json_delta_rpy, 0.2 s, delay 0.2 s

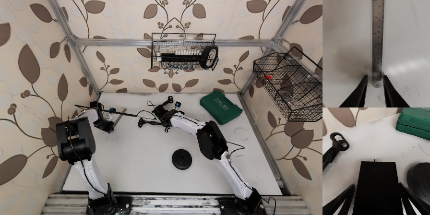R 490 -32 28, 64 -40 -66, -52 -85 1, 93. L 408 401 18, 24 -8 -97, -36 -93 -1, 34. Camera -55 62 802, 63 1 -77, 1 -100 0

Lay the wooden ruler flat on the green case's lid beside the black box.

{"right": {"position": {"x": 0.3, "y": 0.3, "z": 0.2}, "rotation": {"roll": -0.1, "pitch": 0.3, "yaw": 0.2}, "grip": 0.55}, "left": {"position": {"x": -0.6, "y": -0.4, "z": -1.0}, "rotation": {"roll": 0.0, "pitch": 0.2, "yaw": 0.1}, "grip": 0.27}}
